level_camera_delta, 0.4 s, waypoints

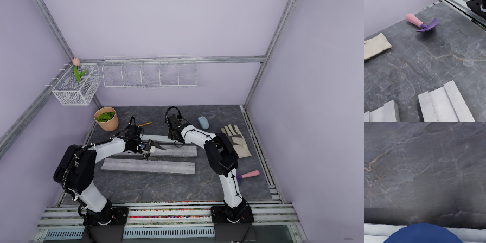R -40 808 553, -14 85 51, 98 19 -6, 58. L -102 726 375, 95 23 -20, -27 33 -91, 51. Camera 877, 0 77 63, 100 0 0

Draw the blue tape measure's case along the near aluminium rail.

R504450460499479529494 L542522498519516498501
